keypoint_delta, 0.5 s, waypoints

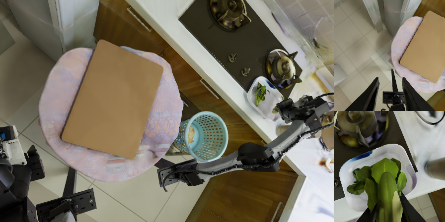R 892 747 74, 41 87 28, 53 2 -85, 30. L -136 656 -75, -8 89 45, 98 -1 19, 46. Camera 969, 38 92 5, 93 -38 0

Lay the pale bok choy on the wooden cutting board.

R326500504444500521469500561 L500500500504500501495500499
